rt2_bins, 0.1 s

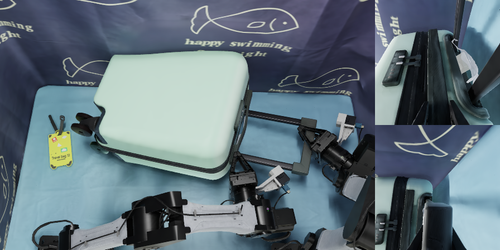R 327 -298 100, 72 65 -25, -3 -33 -94, 27. L 232 -110 134, 98 15 -9, -8 -8 -99, 27. Camera -79 10 1061, 40 1 -92, 3 -100 0

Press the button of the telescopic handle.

0 128 128 127 127 128 128 191 127 128 127 129 128 128 201
